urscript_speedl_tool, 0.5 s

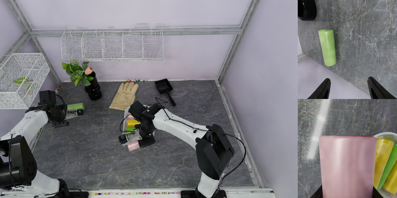R -43 748 346, -26 96 -4, -35 -5 93, 42. L -446 754 495, -9 87 48, 19 49 -85, 61. Camera 871, 0 77 63, 100 1 0

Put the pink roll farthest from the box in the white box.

speedl(in_tool([-0.007, 0.037, -0.002, -0.04, -0.01, 0.07]), a=5) # right
rq_move(255) # right
speedl(in_tool([0.000, 0.000, 0.000, 0.00, 0.00, 0.00]), a=5) # left
rq_move(83) # left
